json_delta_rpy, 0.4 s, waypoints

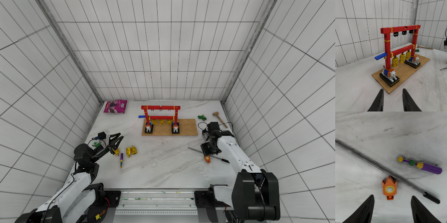R 231 -312 69, 9 -6 -99, 21 -97 8, 53. L 277 212 187, 74 -67 -4, -67 -74 1, 29. Camera -47 -62 794, 64 1 -77, 0 -100 -1

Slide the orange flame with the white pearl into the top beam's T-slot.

{"right": {"position": {"x": -18.9, "y": -0.4, "z": 7.4}, "rotation": {"roll": 3.0, "pitch": 5.2, "yaw": 2.4}}, "left": {"position": {"x": -0.4, "y": -0.5, "z": 0.2}, "rotation": {"roll": -0.1, "pitch": -0.2, "yaw": -0.7}, "grip": 0.31}}
